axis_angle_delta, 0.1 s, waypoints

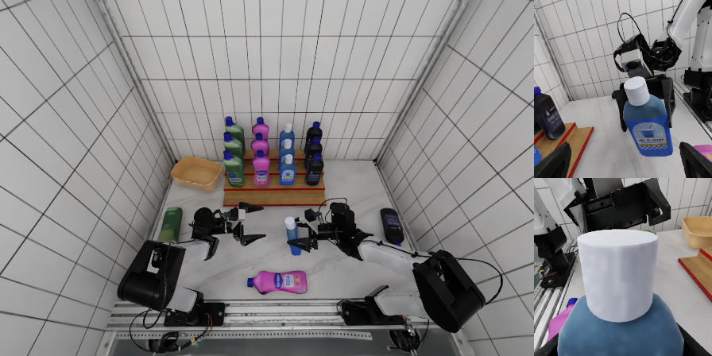R 223 -31 178, 8 97 -22, 99 -10 -9, 71. L 241 79 224, 8 -99 7, -98 -10 -18, 91. Camera -120 54 889, 64 0 -76, 0 -100 -1

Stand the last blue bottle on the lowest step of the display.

right position: -0.4 1.8 3.9; rotation: 0.76 -0.56 0.32 10.8; gripper: 5.6
left position: -2.0 -0.6 -3.8; rotation: 0.28 0.87 -0.40 12.1; gripper: 9.2
